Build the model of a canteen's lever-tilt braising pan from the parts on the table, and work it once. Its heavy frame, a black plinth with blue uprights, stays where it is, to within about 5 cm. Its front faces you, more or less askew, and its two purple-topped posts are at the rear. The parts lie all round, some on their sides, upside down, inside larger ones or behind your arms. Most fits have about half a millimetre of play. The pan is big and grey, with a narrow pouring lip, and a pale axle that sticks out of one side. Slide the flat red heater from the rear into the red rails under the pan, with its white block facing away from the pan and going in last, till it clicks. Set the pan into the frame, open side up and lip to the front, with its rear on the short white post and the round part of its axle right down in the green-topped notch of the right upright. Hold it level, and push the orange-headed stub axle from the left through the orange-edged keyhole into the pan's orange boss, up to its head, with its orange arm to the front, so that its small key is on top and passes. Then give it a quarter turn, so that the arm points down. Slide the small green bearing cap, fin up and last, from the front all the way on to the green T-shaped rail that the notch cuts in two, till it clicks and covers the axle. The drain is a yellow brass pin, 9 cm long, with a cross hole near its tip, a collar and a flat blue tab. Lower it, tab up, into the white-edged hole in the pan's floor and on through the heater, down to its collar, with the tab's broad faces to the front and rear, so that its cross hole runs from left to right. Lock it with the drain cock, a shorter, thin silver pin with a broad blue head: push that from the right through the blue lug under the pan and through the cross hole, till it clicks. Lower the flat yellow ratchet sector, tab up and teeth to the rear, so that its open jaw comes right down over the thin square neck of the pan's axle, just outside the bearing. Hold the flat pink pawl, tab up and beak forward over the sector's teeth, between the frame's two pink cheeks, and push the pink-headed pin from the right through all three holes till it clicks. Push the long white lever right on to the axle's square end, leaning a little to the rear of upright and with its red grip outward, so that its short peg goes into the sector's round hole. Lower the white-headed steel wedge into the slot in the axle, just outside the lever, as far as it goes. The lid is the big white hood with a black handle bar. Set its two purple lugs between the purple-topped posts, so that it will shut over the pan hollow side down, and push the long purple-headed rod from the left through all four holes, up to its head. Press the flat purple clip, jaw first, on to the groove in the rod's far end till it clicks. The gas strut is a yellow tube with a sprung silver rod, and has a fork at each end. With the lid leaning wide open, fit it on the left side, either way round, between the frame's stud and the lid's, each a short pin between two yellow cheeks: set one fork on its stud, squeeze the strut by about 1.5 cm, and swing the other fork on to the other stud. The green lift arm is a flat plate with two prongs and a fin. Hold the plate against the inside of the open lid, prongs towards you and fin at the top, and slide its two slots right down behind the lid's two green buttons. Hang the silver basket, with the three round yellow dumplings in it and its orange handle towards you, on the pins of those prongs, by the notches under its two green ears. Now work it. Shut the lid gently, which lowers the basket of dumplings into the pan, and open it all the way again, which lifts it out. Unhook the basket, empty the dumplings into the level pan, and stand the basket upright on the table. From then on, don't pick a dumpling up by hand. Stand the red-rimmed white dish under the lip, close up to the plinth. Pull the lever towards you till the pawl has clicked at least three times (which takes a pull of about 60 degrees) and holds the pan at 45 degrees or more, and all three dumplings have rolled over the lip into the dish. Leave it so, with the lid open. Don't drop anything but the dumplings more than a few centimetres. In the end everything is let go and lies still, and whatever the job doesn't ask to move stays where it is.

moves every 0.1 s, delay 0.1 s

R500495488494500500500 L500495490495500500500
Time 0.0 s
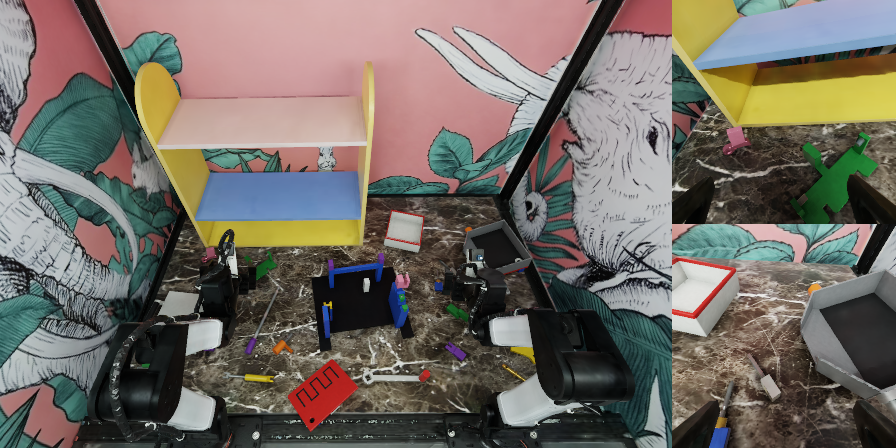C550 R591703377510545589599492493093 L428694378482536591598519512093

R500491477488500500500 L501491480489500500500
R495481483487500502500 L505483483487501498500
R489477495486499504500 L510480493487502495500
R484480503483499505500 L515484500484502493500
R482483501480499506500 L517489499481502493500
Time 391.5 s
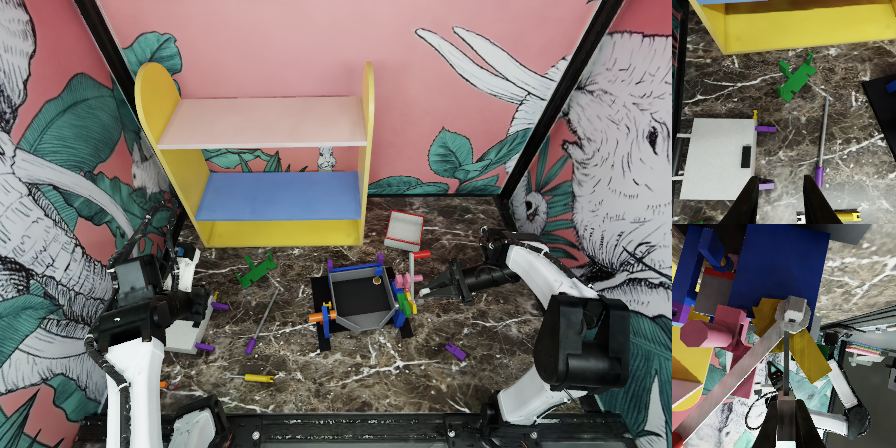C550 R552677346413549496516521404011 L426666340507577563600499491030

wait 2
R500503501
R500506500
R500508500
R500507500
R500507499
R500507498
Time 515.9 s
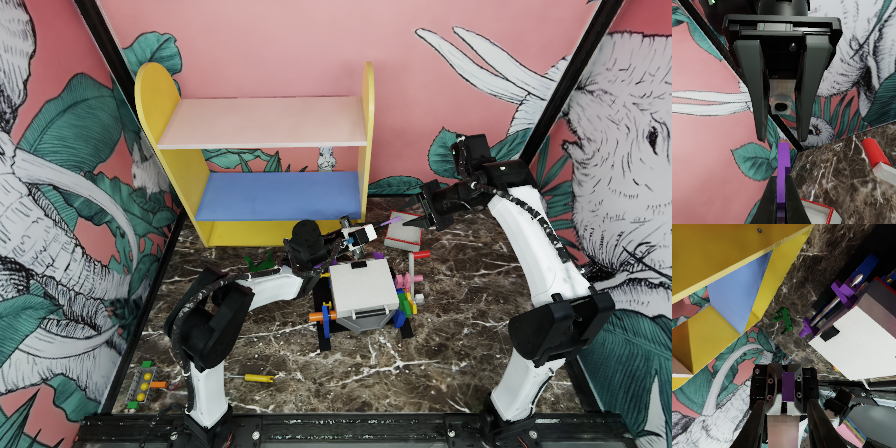C550 R537643376432569523538561431029 L530647375592481534538559429005

R494508506
R493511505499501499500
R493511505
R494510505
R495510505
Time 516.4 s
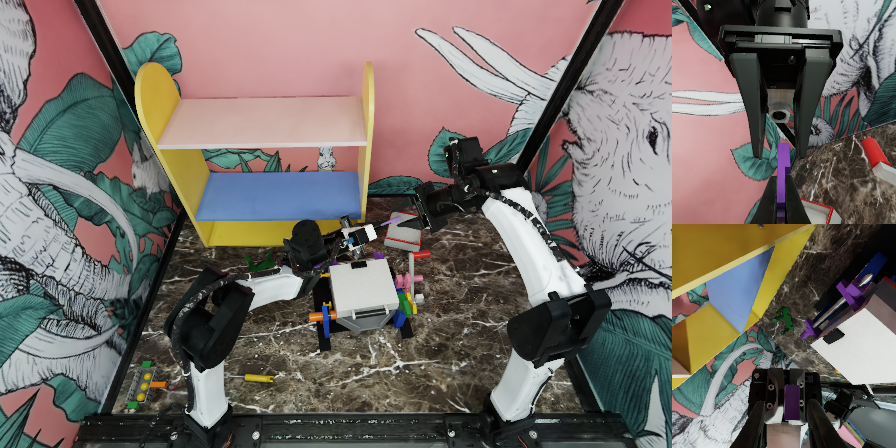C550 R535645377431568523539562432029 L530647375592481534538559429005

R496509505
R498507504
R499505503
R500505503498502499500
R500505502498502499500
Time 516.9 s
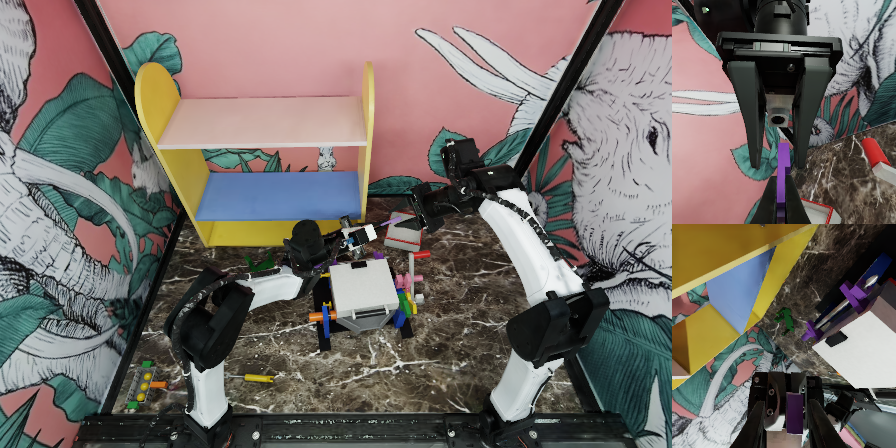C550 R534646377431568524539563432029 L530647375592481534538559429005

R500505502498502499500
R500505502
R499505502
R499504501
R500504501
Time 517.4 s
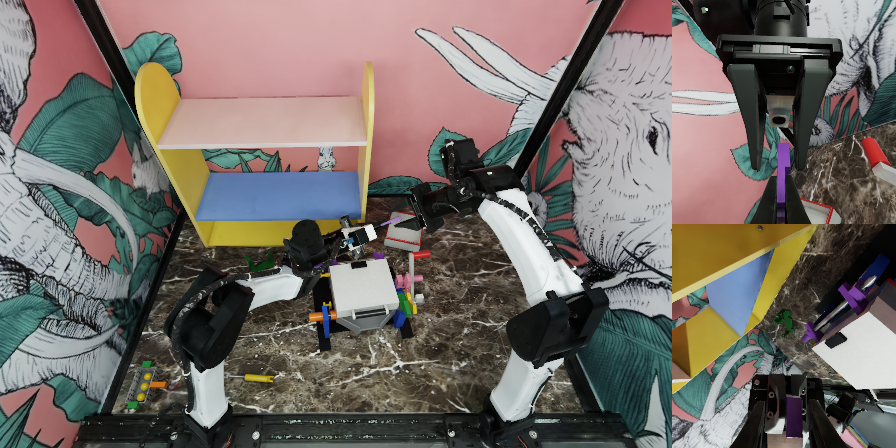C550 R534647378432569524538562431029 L530647375592481534538559429005

R500503501
R500502501
hold
hold
hold
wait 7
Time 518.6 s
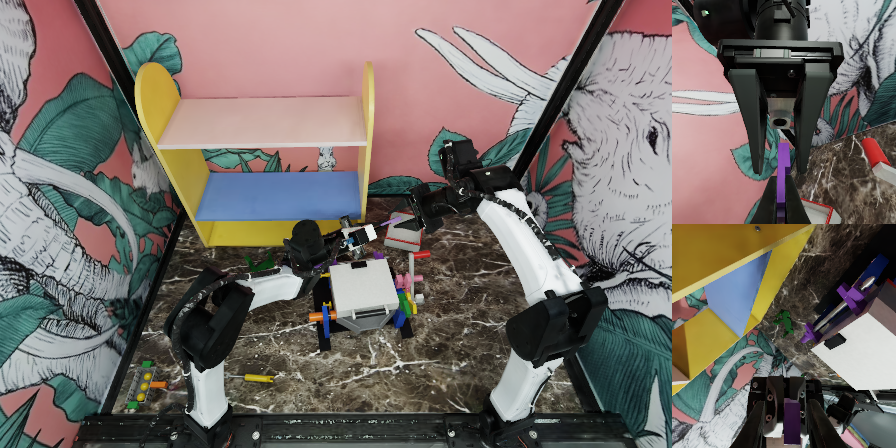C550 R534647378432569524538561430029 L530647375592481534538559429005

hold
hold
R500499500500500500471
R500499500500500500471
R500499501500500500490
R500498501500499500492
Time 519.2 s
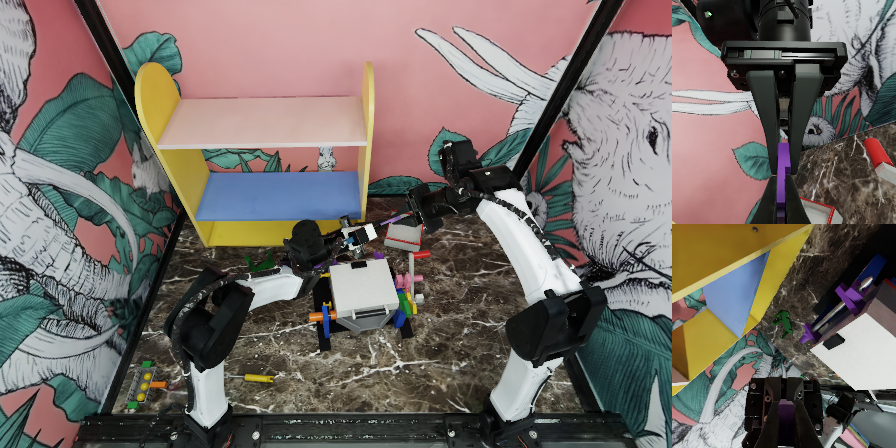C550 R534648378432570523538560430009 L530647376592481535539559429004

R500498501500499500492
R500498501501499500492
hold
hold
hold
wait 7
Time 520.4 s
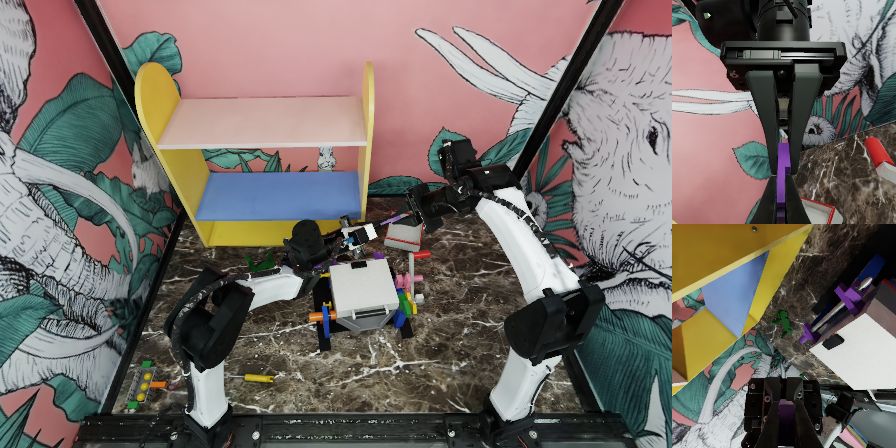C550 R534648378432570523539560430009 L530647376592481535539559430005

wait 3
L500500500
hold
L499500500500500500514
L500500500500500500510
L499499501500500500507
L498499503
L498499503
L498499503
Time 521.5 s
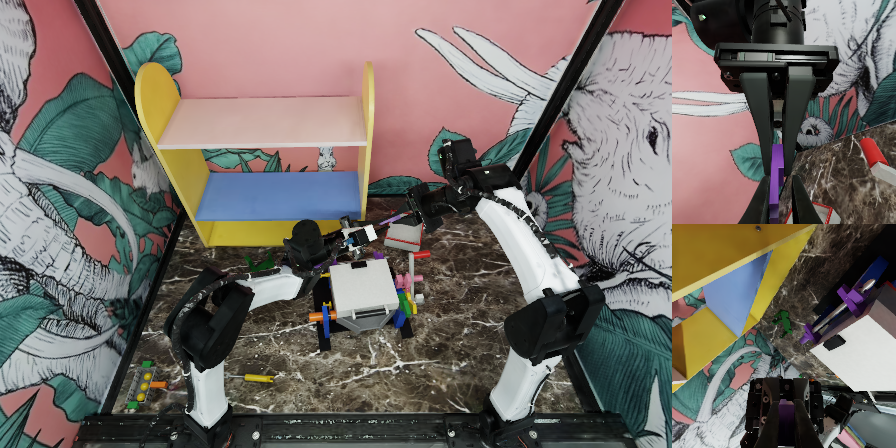C550 R533648378432570523539561431009 L530647375592481533538559429014

L499499503
L499499503
L499499502
L499499502
L499499502
L499499502
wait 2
L488502497
L476504492
L476512493491501502500
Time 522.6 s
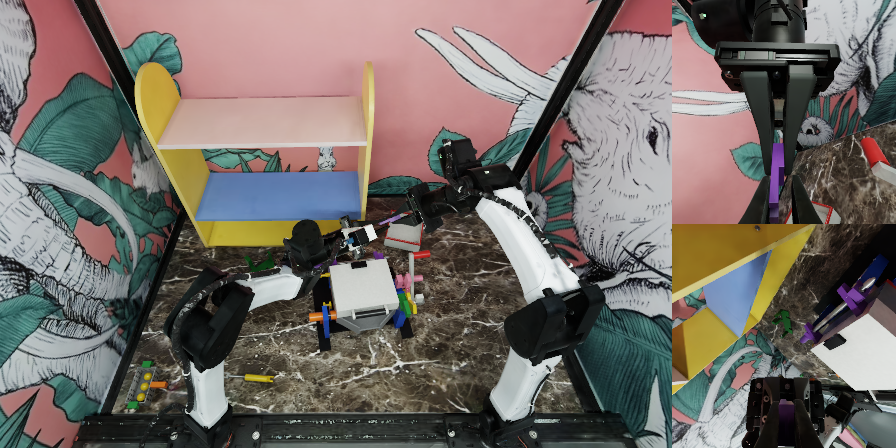C550 R533648378432570523539561431009 L529648375592482534538559429014

L481517496484502503500
L491517500478503504536
L496522500473504506536
L497523501470504506520
L497519502470503506500
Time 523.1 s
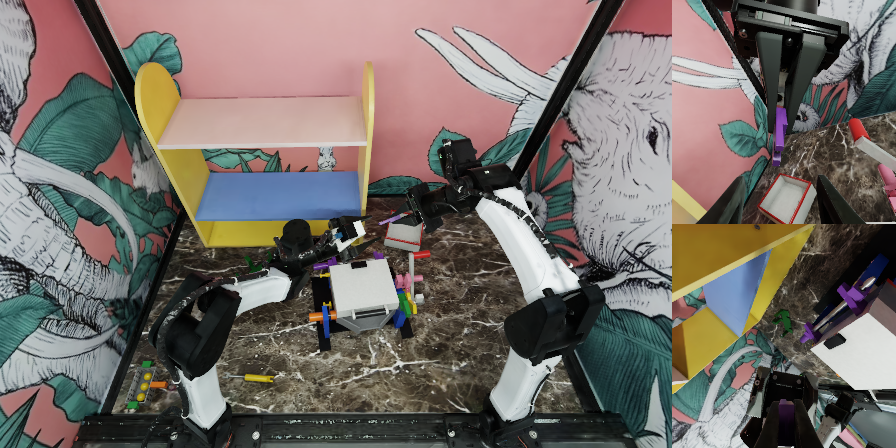C550 R533647378432570523539561431009 L523655376593496537536541416050

L498513501470503505500
L497509499471502504500
L496508496471502504500
L495508494470501504500
L494507492470501504500
